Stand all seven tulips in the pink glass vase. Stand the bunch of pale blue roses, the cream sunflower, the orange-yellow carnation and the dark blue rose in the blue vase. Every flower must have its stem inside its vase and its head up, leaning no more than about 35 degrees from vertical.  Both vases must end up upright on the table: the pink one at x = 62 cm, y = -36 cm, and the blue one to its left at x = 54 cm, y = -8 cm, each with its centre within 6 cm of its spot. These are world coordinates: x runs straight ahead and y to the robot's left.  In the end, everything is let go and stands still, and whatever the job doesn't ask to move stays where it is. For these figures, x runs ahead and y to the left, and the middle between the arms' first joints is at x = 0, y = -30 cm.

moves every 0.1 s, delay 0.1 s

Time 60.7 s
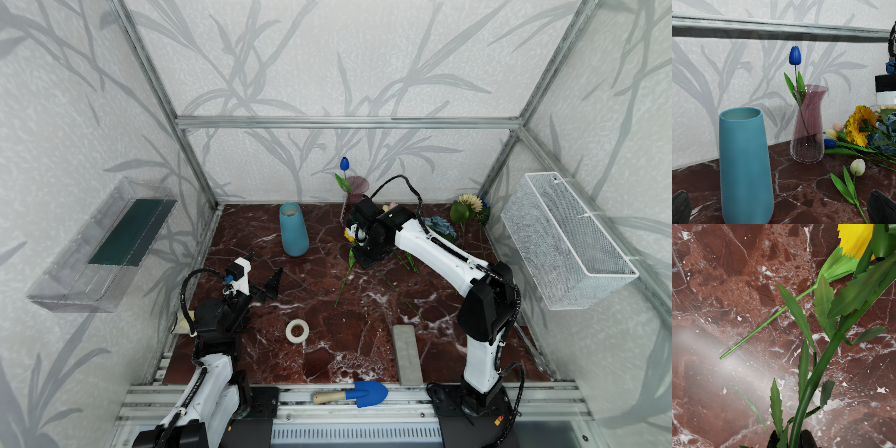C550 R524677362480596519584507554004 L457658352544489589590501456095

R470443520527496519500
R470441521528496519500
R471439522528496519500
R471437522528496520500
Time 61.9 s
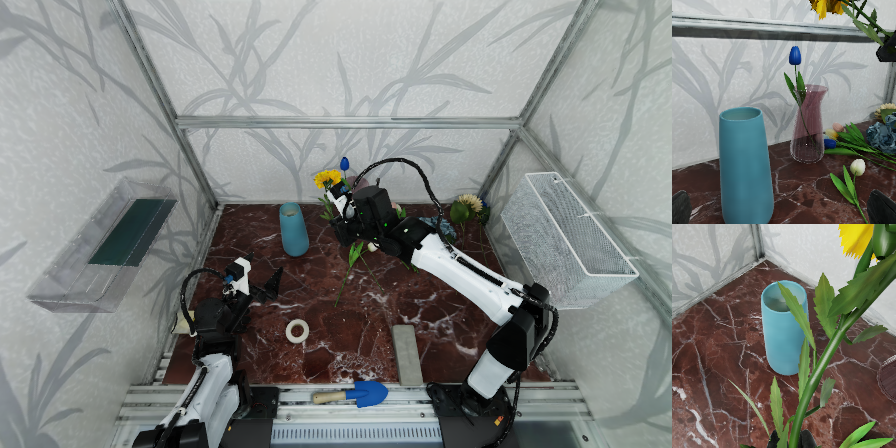C550 R501640372439550561571503570004 L457659352544489589590501456095

R477419513531496524500
R476420511531495524500
R476425510531495523500
R474432510530494523500
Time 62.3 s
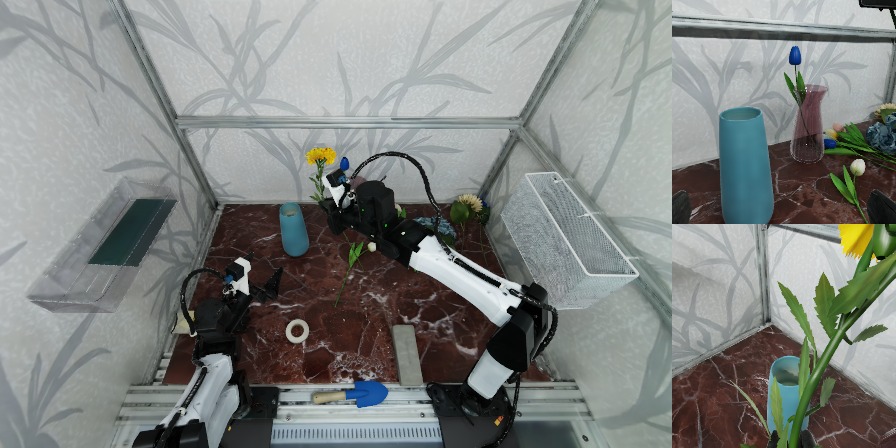C550 R494625376430524567569498573004 L457659352544489589590501456095

R472438510529494522500
R473440508528493522500
R475435506529493523500
R478430502531493525500
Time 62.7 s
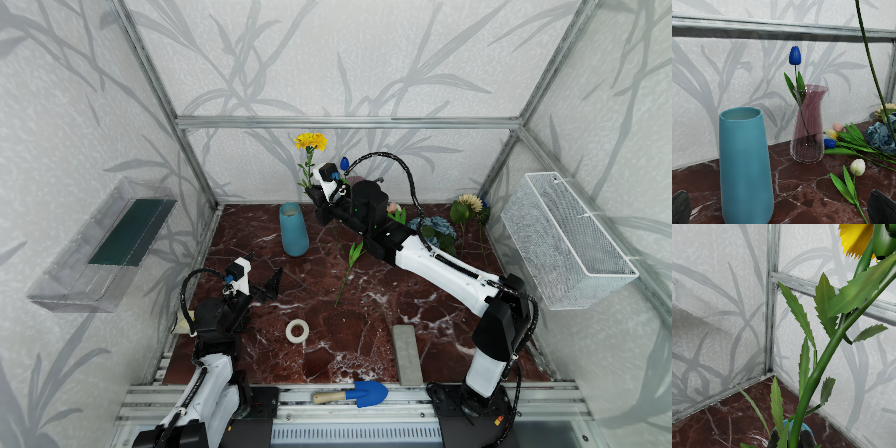C550 R485617381425501566566493575004 L457659352544489589590501456095

R480430500532493526500
R481439499530493526500
R484447497528493524500
R489456495524495520500
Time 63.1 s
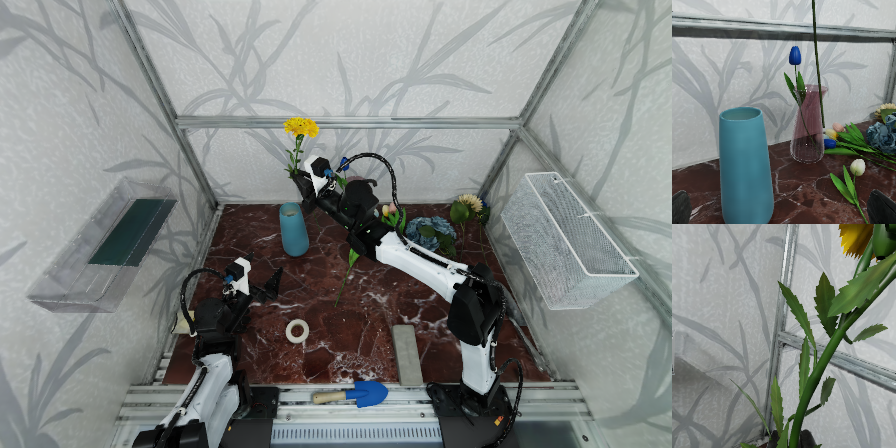C550 R476608385423473558563488577004 L457659352544489589590501456095

R494461493521495518500
R497463491519496517500
R498466491517496516500
R498472492515497514500
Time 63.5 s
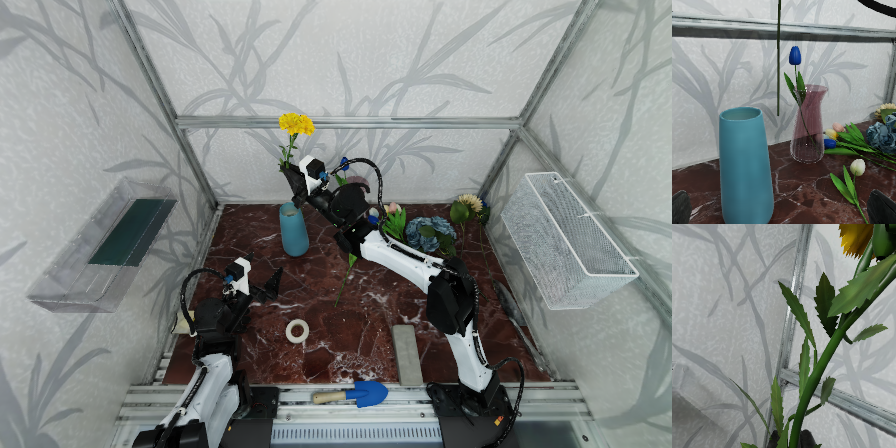C550 R471603386426456551562484577004 L457659352544489589590501456095

R499476492513497512500
R499480493512497511500
R499481494511497511500
R501483494510498510500
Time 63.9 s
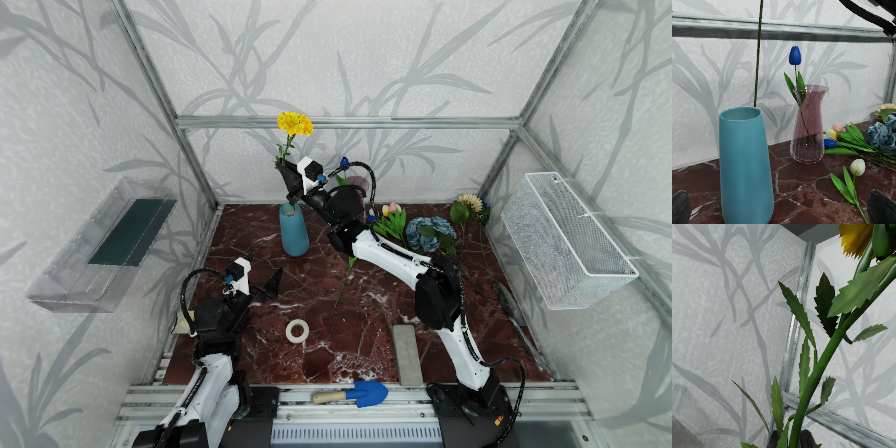C550 R469601386428447545561482577004 L457659352544489589590501456095

R502485494508498508500
R504485493506499506500
R505484493505499506500
R506484493505499505500
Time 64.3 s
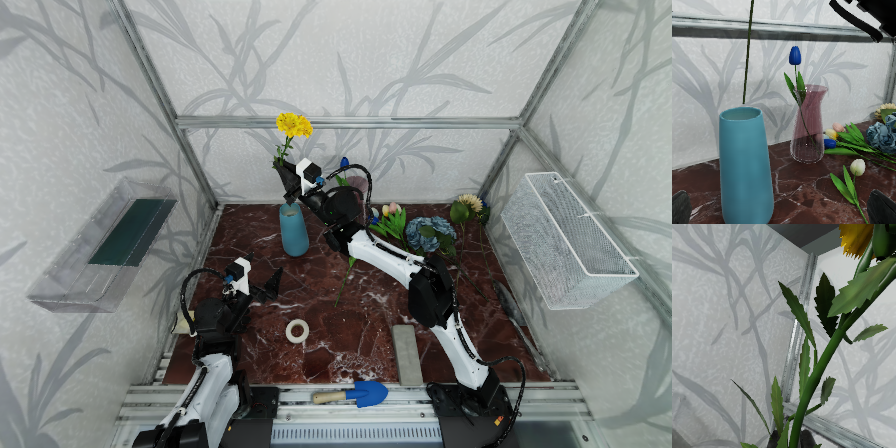C550 R467601386429443542561482577004 L457659352544489589590501456095

R505484493505499505500
R504487494504499504500
R503493497502499503500
hold
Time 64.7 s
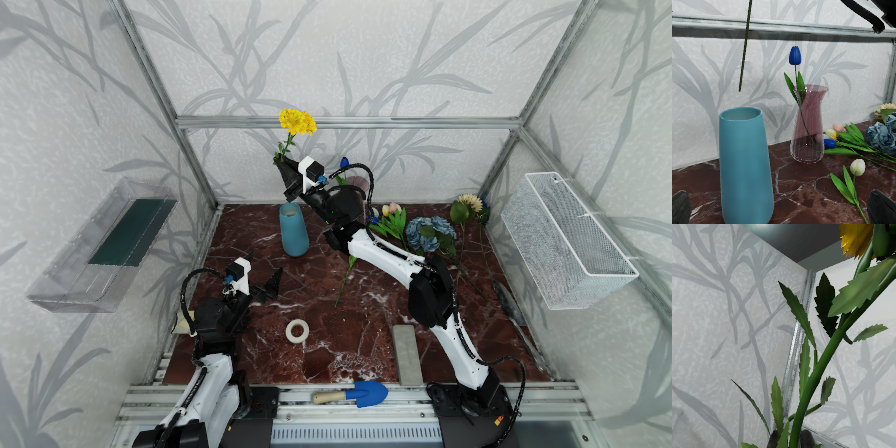C550 R469596384432438539562481576004 L457659352544489589590501456095

R498504501
R498505502
R498504502
R499503501
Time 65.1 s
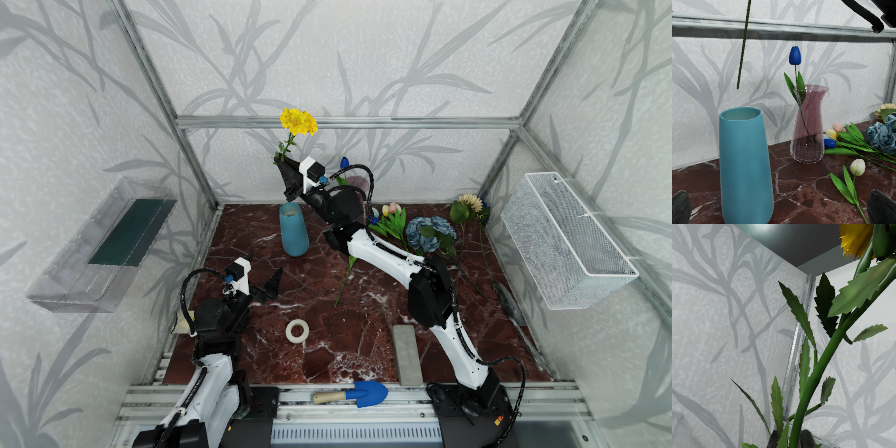C550 R469596384432437539561481577004 L457659352544489589590501456095

R499502501
R499502501
R499502501
R499502501
R499502501
R498505502
R497508503499501498500
R494517508498501497500
R491526512496501495500
R486538516493501492500
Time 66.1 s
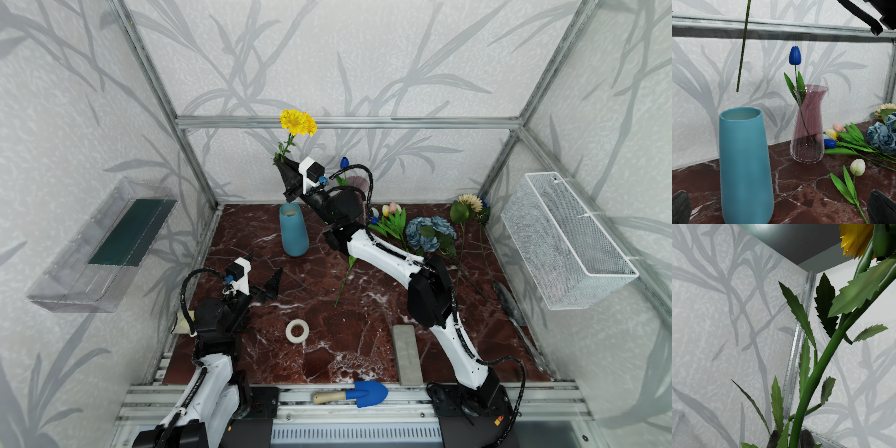C550 R468598385432439539561481577004 L457659352544489589590501456095

R484545519491502491500
R488538516493502492500
R488541517492502491500
R488543518491503491500
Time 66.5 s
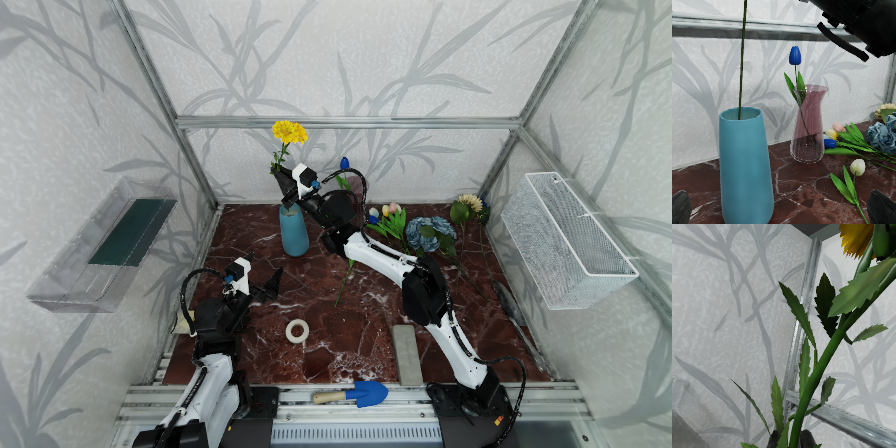C550 R464609389427447543560482578004 L457659352544489589590501456095

R490542518491503491500
R490547519491503491500
R491549519490503490500
R493546518491503491500
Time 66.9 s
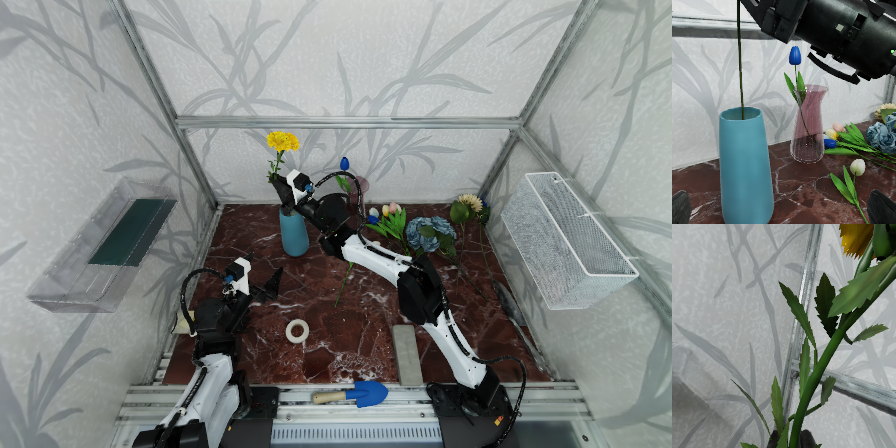C550 R460620393423457547558484580004 L457659352544489589590501456095

R494548519492503491500
R496548519492504492500
R498546519493504493500
R500540518494504494500
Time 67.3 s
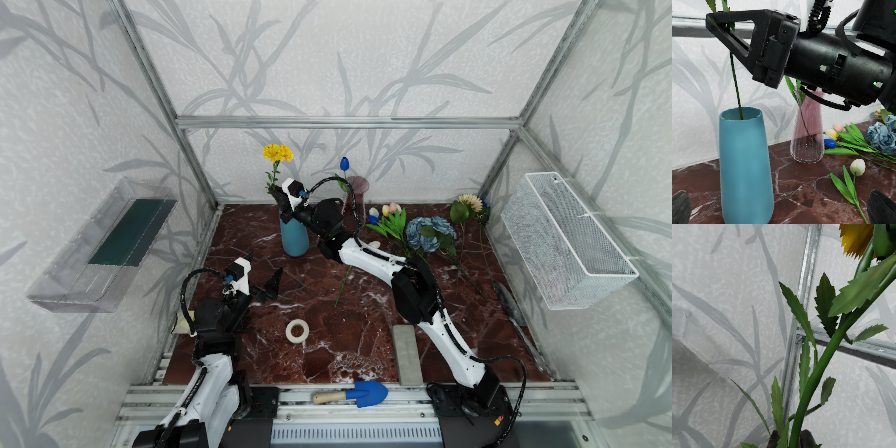C550 R457634396420468551557485581004 L457659352544489589590501456095

R502533516496503495500
R503526514497503496500
R504519512499503497500
R504514510499503498500
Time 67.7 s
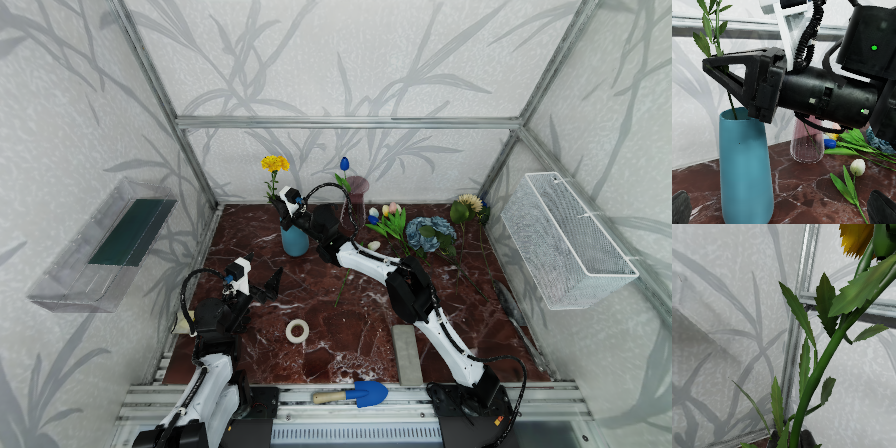C550 R455645398418476553557487581004 L457659352544489589590501456095

R505510509
R505509509
R504511509500502499500
R504512509
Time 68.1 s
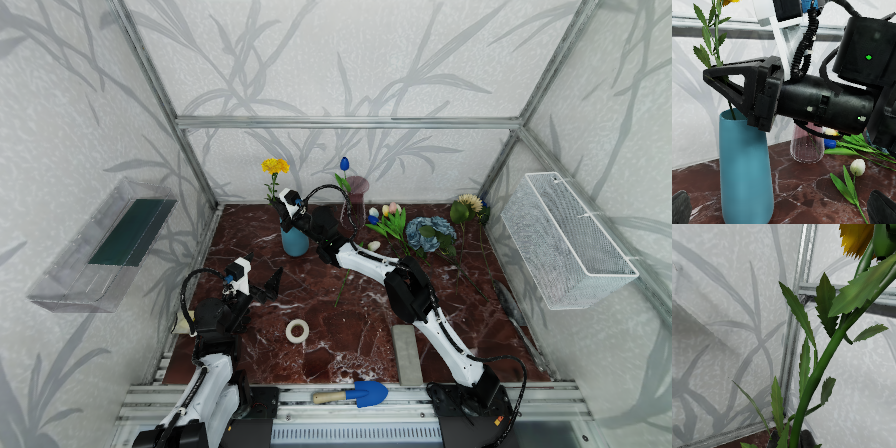C550 R455648399419478554557487581004 L457659352544489589590501456095

R504511509500502499500
R504506508
R504502507501501500522
R505498506501501500522
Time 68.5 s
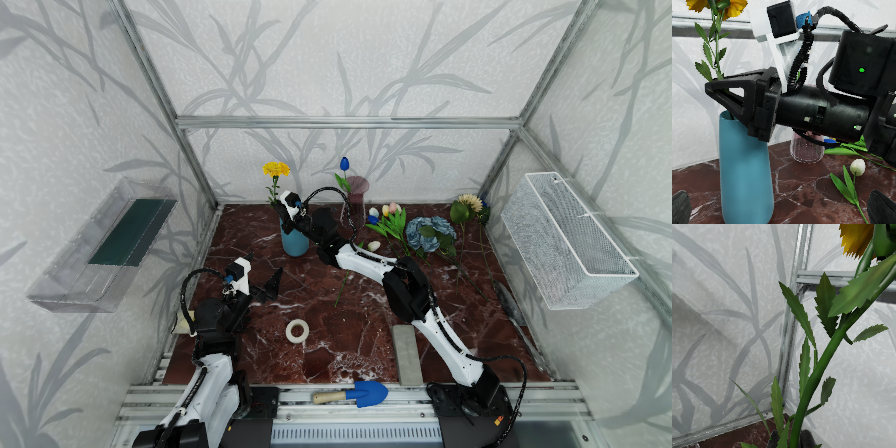C550 R455652400419480555558487581008 L457659352544489589590501456095

R505496505502501501513
R505495505
R505495505
R504494504
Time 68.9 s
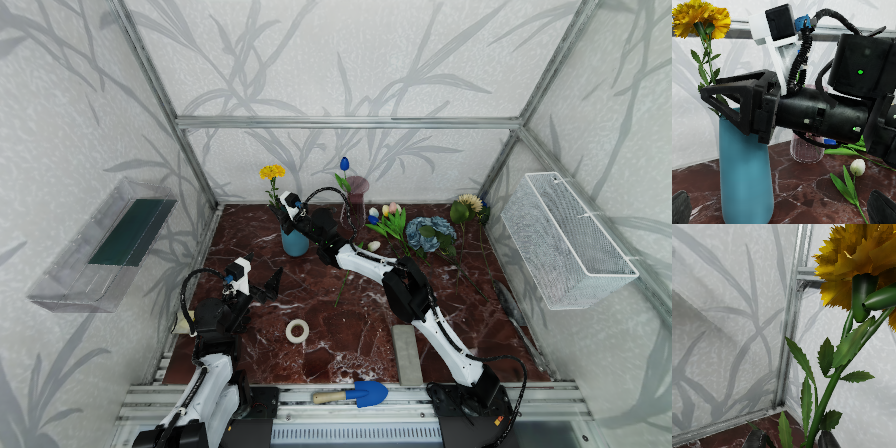C550 R455652401419481555558487581025 L457659352544489589590501456095

R504494504
R503495503
R502496501
R501498499
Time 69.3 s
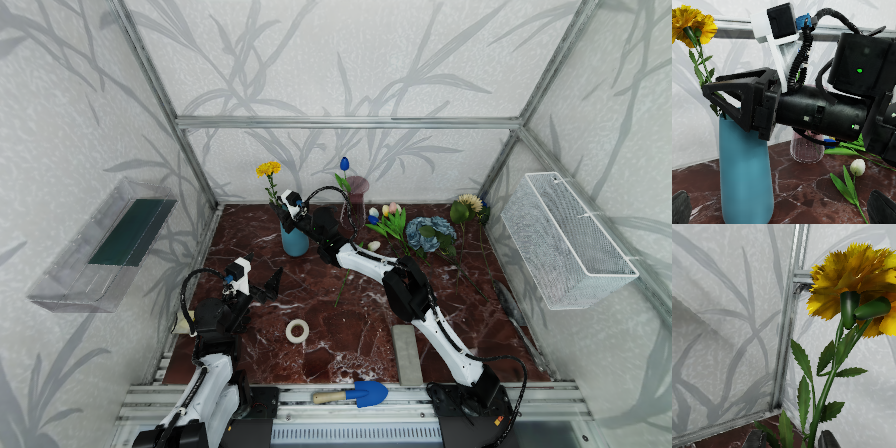C550 R455652402419479556558487580025 L457659352544489589590501456095

hold
hold
hold
R499502499
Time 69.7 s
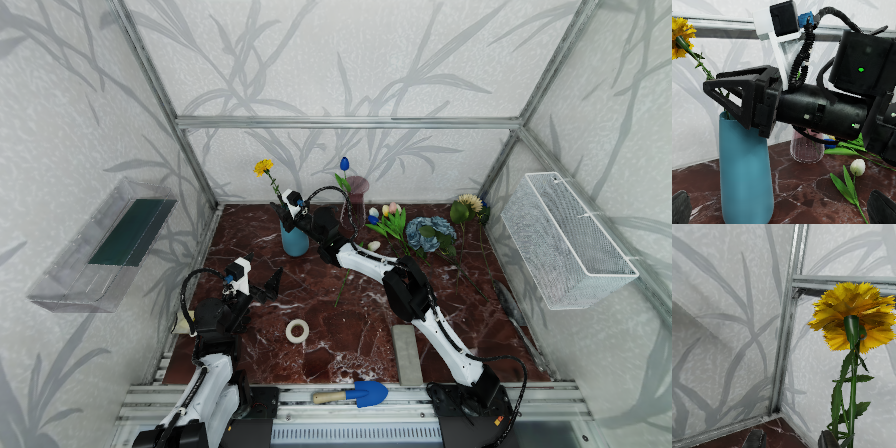C550 R456651402420478555559487580025 L457659352544489589590501456095

R499502499
R499502499
R499502499
R499503500
R500502500
R504502497
R509501493
R521497485499500499500
R532486479
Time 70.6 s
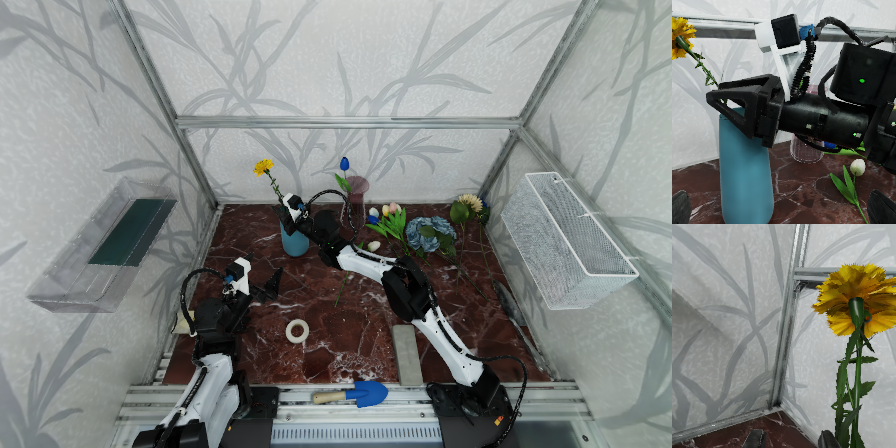C550 R457655401419480555558486580025 L457659352544489589590501456095

R541483480498503499500
R547476485498506501500
R543469490500507502500
R544468495500509503500
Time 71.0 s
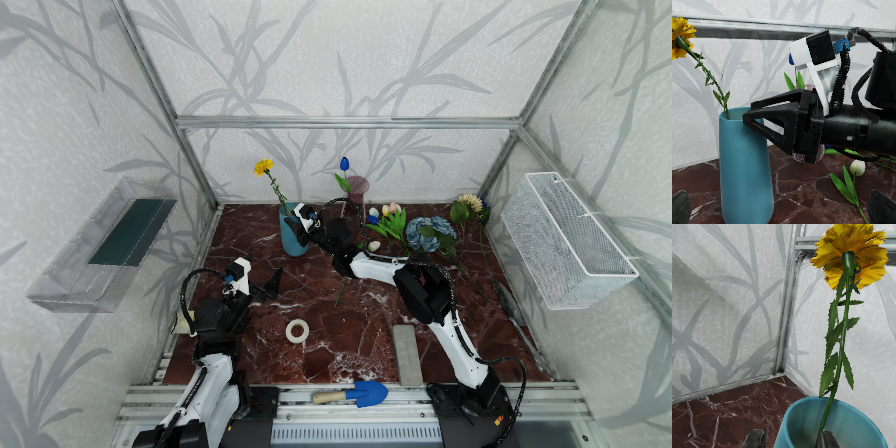C550 R468661394419491558558487580025 L457659352544489589590501456095

R546474498498511501500
R550483499495513499500
R538483501497511500500
R538486502496512500500
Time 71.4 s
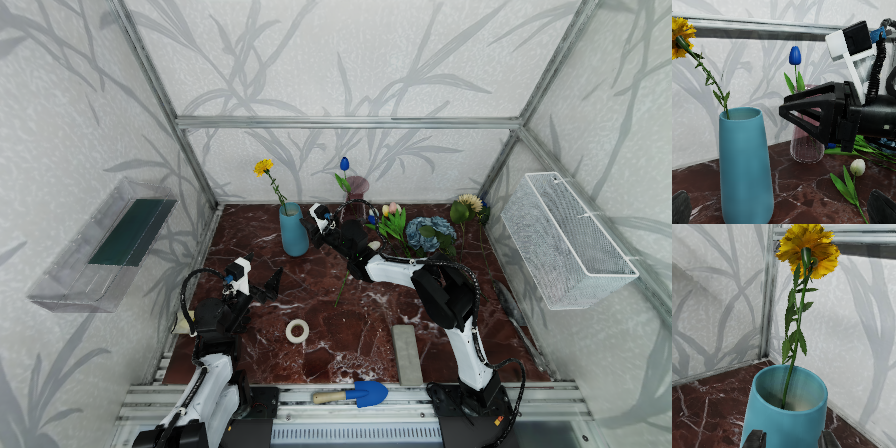C550 R480659393424495565565488575025 L457659352544489589590501456095

R540493501494512498500
R548499499491513496500
R540493501494511498500
R540491501494512499500
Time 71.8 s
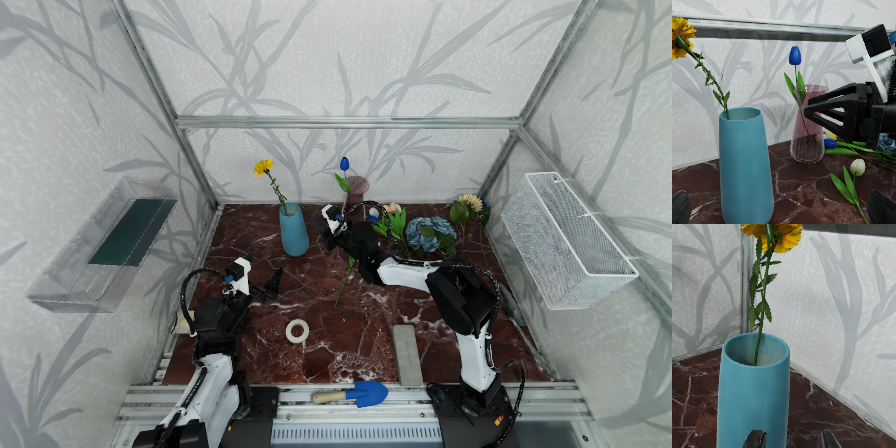C550 R491662393430504572571489570025 L457659352544489589590501456095

R542496500493512498500
R548502498491513497500
R540498500494511498500
R540497500494511498500
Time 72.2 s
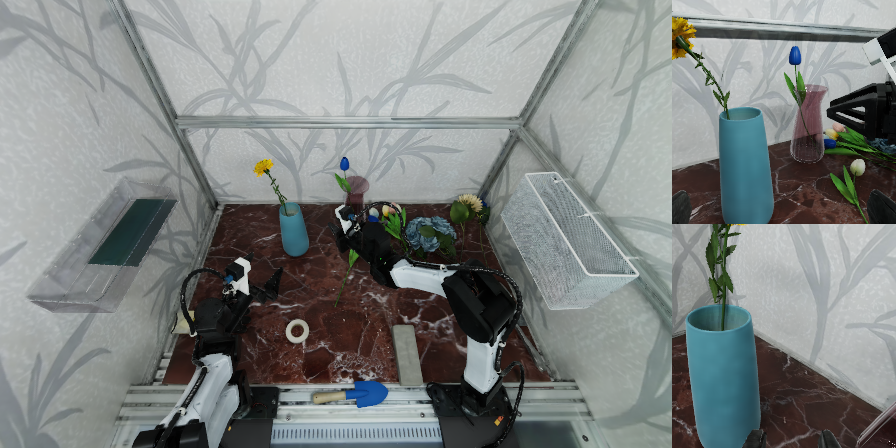C550 R503664392438512578577490563025 L457659352544489589590501456095

R541500498494511498500
R548504497492512497500
R539499498494511498500
R539498499494511498500
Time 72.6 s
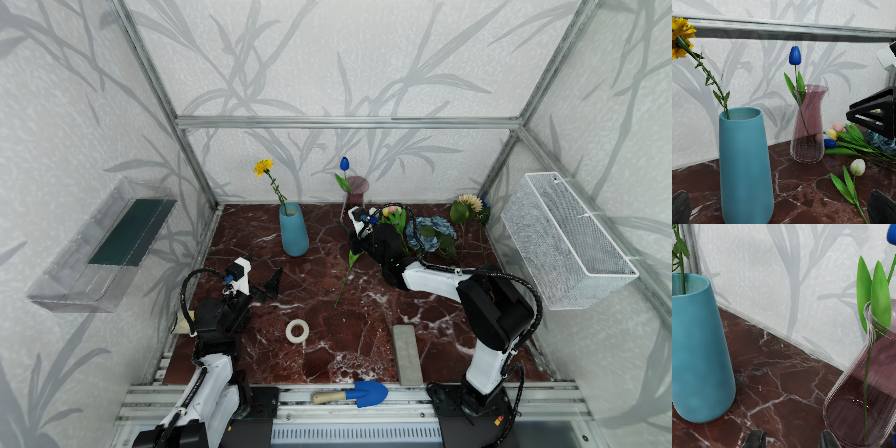C550 R515668392446520582582490556025 L457659352544489589590501456095

R541501497494511497500
R547506495493512496500
R540502497494510498500
R539502497495510498500
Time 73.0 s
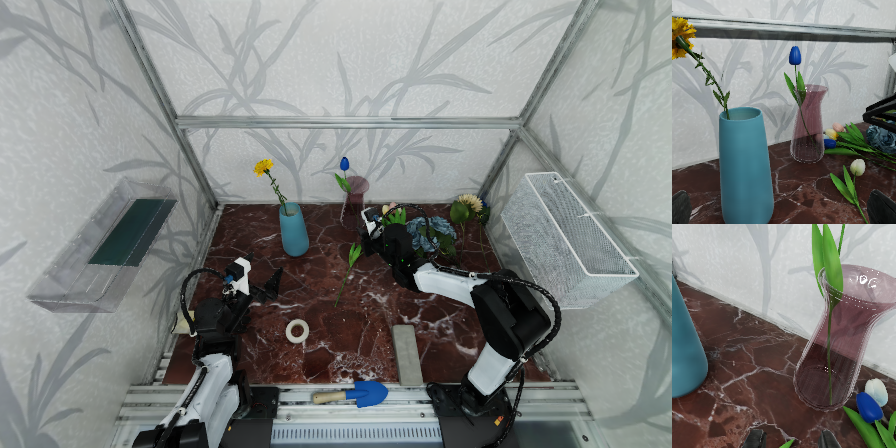C550 R526671392455528585587489549025 L457659352544489589590501456095

R540503496494510497500
R547506495493512496500
R538503496495510497500
R538503495495510497500
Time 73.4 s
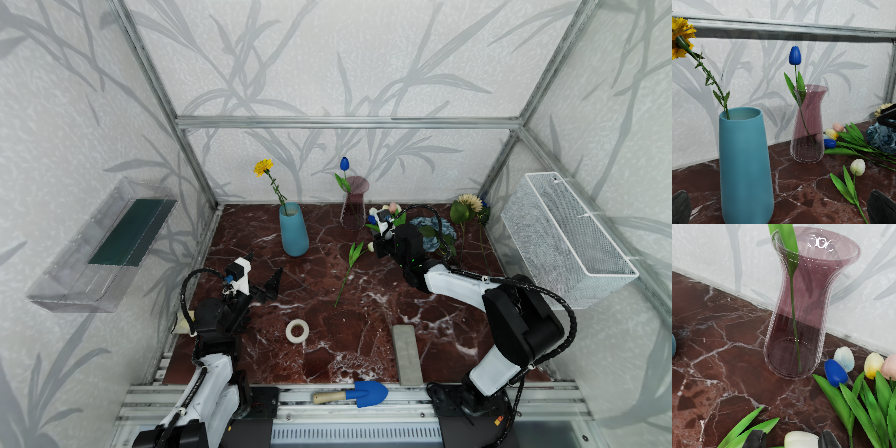C550 R540675392466536587591488541025 L457659352544489589590501456095

R540506495494510497500
R547508494493511496500
R539503496495510497500
R538504495495509497500
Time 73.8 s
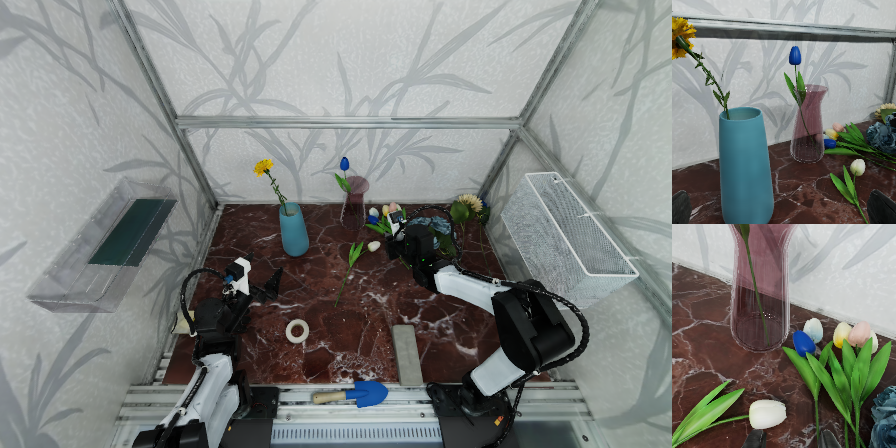C550 R550678392474543587593488534025 L457659352544489589590501456095

R539506494495510496500
R545509493494511495500
R537505494495509496500
R537504495495509496500
